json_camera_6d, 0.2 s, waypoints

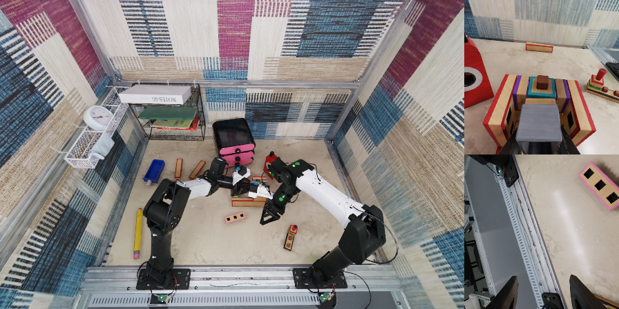R 122 241 747, -52 80 32, 31 -17 94, 53. L 86 148 903, 96 21 18, -2 71 -70, 31. Camera 911, 1 -63 -78
{"right": {"position": [0.122, 0.241, 0.747], "rotation": [-0.797, -0.582, 0.159, 0.311, -0.170, 0.935], "gripper": 0.053}, "left": {"position": [0.086, 0.148, 0.903], "rotation": [0.275, -0.673, -0.686, -0.018, 0.710, -0.704], "gripper": 0.031}}

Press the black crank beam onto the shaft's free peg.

{"right": {"position": [0.171, 0.301, 0.739], "rotation": [-0.639, -0.485, 0.597, 0.740, -0.175, 0.650], "gripper": 0.054}, "left": {"position": [0.086, 0.148, 0.903], "rotation": [0.275, -0.673, -0.686, -0.018, 0.710, -0.704], "gripper": 0.000}}
